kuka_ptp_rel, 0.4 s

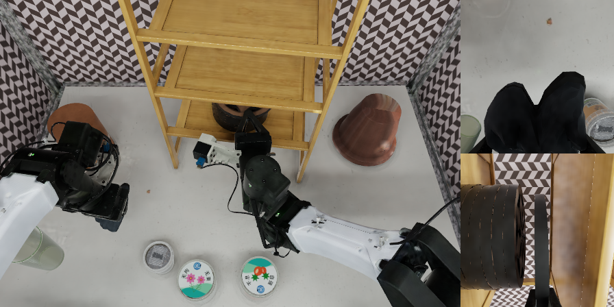R joints 46 99 55 47 42 -92, 415 -38 270, 100 7 2, -3 1 100, 9. L joints -9 82 68 -68 0 2, 268 266 152, 14 -2 -99, -18 -98 0, 73. Camera 2 -8 830, 51 1 -86, 1 -100 -1

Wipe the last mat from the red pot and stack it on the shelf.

R: PTP_REL {A1 -0.14, A2 1.79, A3 0.71, A4 0.20, A5 0.07, A6 0.16}
R: GRIP(0.0)
L: PTP_REL {A1 1.44, A2 6.66, A3 -6.35, A4 10.34, A5 0.03, A6 -0.80}
L: GRIP(32.3)
